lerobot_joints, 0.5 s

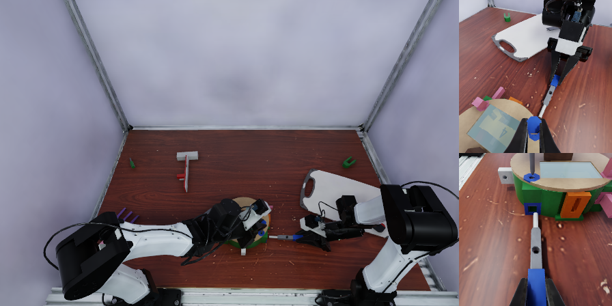R joints -4 98 27 -20 -60 -91, 199 -169 19, 3 86 -50, 100 -4 -1, 16. L joints -56 80 31 19 8 5, 197 -34 121, 36 -79 -50, -91 -41 -1, 13. Camera -155 47 862, 66 2 -75, 1 -100 -2
{"right_j1.pos": -3.7, "right_j2.pos": 98.2, "right_j3.pos": 27.0, "right_j4.pos": -20.3, "right_j5.pos": -60.2, "right_j6.pos": -91.3, "right_grip.pos": 16, "left_j1.pos": -56.1, "left_j2.pos": 80.3, "left_j3.pos": 31.0, "left_j4.pos": 19.2, "left_j5.pos": 7.6, "left_j6.pos": 5.3, "left_grip.pos": 14}

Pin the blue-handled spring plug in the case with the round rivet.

{"right_j1.pos": -3.7, "right_j2.pos": 98.2, "right_j3.pos": 27.0, "right_j4.pos": -20.3, "right_j5.pos": -60.2, "right_j6.pos": -91.3, "right_grip.pos": 0, "left_j1.pos": -55.8, "left_j2.pos": 80.8, "left_j3.pos": 30.3, "left_j4.pos": 20.1, "left_j5.pos": 8.0, "left_j6.pos": 5.4, "left_grip.pos": 0}
